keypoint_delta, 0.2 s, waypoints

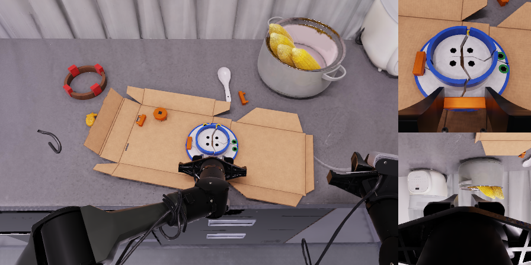R 337 509 245, 17 40 90, -98 0 18, 20. L 39 667 322, 6 71 70, 100 -1 -8, 49. Camera 711, 0 85 52, 100 0 0

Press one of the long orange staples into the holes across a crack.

R500499501496501500505501498 L501507500455500505541499499
